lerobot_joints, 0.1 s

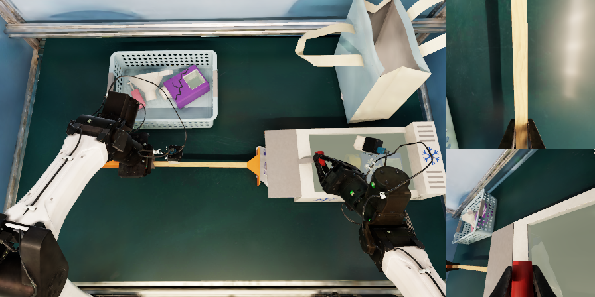R joints 2 73 25 17 -25 36, 345 -228 114, 77 44 -47, 1 -74 -67, 20. L joints -11 111 81 -57 14 78, 352 193 65, 0 -23 -97, -100 1 -1, 12. Camera 150 -1 853, 29 1 -96, 0 -100 -1
{"right_j1.pos": 2.0, "right_j2.pos": 72.5, "right_j3.pos": 24.5, "right_j4.pos": 16.7, "right_j5.pos": -25.3, "right_j6.pos": 35.6, "right_grip.pos": 22, "left_j1.pos": -10.9, "left_j2.pos": 110.7, "left_j3.pos": 81.0, "left_j4.pos": -56.9, "left_j5.pos": 13.8, "left_j6.pos": 78.4, "left_grip.pos": 13}

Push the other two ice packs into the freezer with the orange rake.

{"right_j1.pos": 1.1, "right_j2.pos": 73.2, "right_j3.pos": 24.8, "right_j4.pos": 16.4, "right_j5.pos": -26.6, "right_j6.pos": 36.2, "right_grip.pos": 0, "left_j1.pos": -14.4, "left_j2.pos": 112.9, "left_j3.pos": 83.0, "left_j4.pos": -56.3, "left_j5.pos": 12.4, "left_j6.pos": 73.0, "left_grip.pos": 0}
